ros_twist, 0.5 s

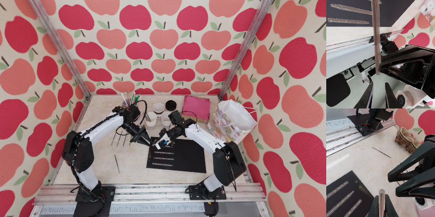R 216 -17 166, -24 82 -52, 68 53 51, 7. L 209 12 192, -46 -75 -48, 51 -67 54, 17. Camera -114 -48 890, 63 -2 -78, -1 -100 1

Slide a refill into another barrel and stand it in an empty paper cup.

right_twist: {linear: {x: 0.137, y: -0.011, z: 0.092}, angular: {x: -0.18, y: 0.29, z: -0.68}}
right_gripper: {position: 0.000}
left_twist: {linear: {x: 0.103, y: 0.096, z: -0.029}, angular: {x: -0.18, y: -1.29, z: -0.84}}
left_gripper: {position: 0.020}
